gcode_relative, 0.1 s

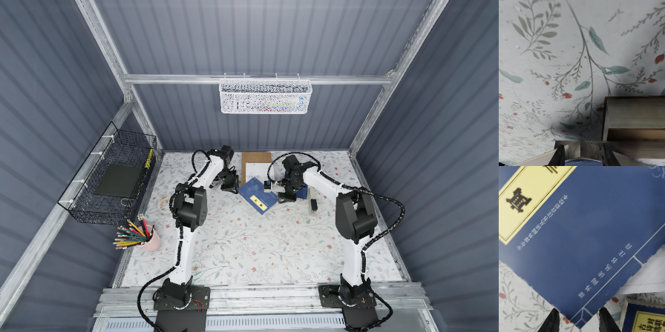R 382 -92 76, 2 35 -94, 99 -10 -2, 29. L 433 114 74, -7 -35 -93, 99 -10 -4, 29. Camera -98 55 913, 63 -1 -78, -1 -100 0

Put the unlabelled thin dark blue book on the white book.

T1 G91 G1 X-3.2 Y-7.2 Z-3.0 A-1.5 B1.0 C-0.5 S27.7
T2 G91 G1 X2.9 Y7.4 Z-0.2 A1.5 B-0.5 C0.7 S28.0
